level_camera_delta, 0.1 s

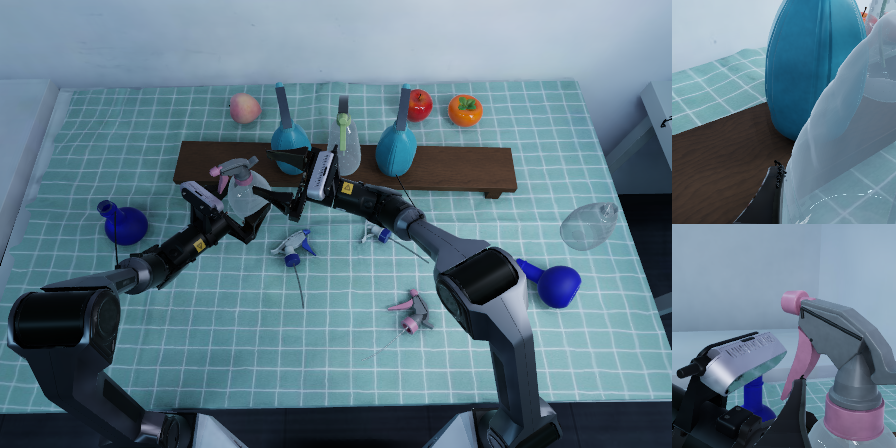R -133 631 400, -96 -15 25, 26 -2 97, 70. L -187 731 407, 61 21 76, 78 -1 -62, 85. Camera 857, -2 90 43, 100 2 0

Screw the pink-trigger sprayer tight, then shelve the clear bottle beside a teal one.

R525471492505504497502 L500500500500500500460
